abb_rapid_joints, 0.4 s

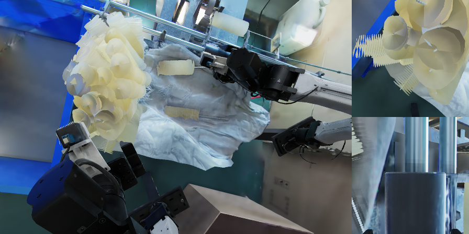R joints 39 107 73 -23 26 -28, 404 -75 109, 67 -2 -75, 64 -51 58, 61. L joints 14 77 97 -84 6 11, 274 357 305, 44 0 -90, 2 -100 1, 95. Camera 303 277 754, -4 -21 -98, -40 -89 20
T_ROB_R: MoveAbsJ [39.1,106.9,73.5,-22.5,26.1,-28.2], vmax, fine, tool0;
T_ROB_R: g_MoveTo 61.2;
T_ROB_L: MoveAbsJ [13.5,77.0,96.5,-84.0,6.4,10.9], vmax, fine, tool0;
T_ROB_L: g_MoveTo 94.6;

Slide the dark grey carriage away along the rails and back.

T_ROB_R: MoveAbsJ [38.3,107.0,73.3,-21.9,24.8,-28.6], vmax, fine, tool0;
T_ROB_R: g_MoveTo 45.0;
